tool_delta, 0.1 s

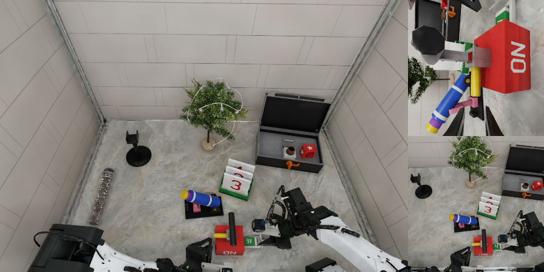R 206 850 263, -61 79 -1, 1 0 -100, 38. L 26 823 234, 50 43 75, 0 87 -50, 26. Camera 922, 1 76 65, 100 -1 0

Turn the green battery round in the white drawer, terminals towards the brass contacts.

R507498509503503503501 L500500500500500500501
